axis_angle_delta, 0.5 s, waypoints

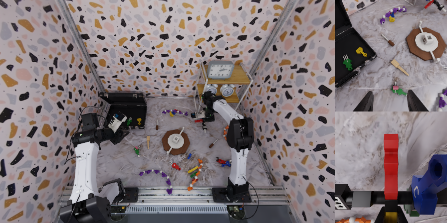R 453 -235 85, 17 -12 -98, 98 1 17, 11. L 261 276 242, 58 -51 -64, -66 -75 0, 44. Camera -129 62 879, 64 -2 -77, 0 -100 2

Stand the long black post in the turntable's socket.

right position: -1.1 7.9 1.6; rotation: 0.73 0.02 -0.69 38.8; gripper: 0.0
left position: 6.8 -13.8 4.2; rotation: -0.24 -0.19 -0.95 43.7; gripper: 4.5
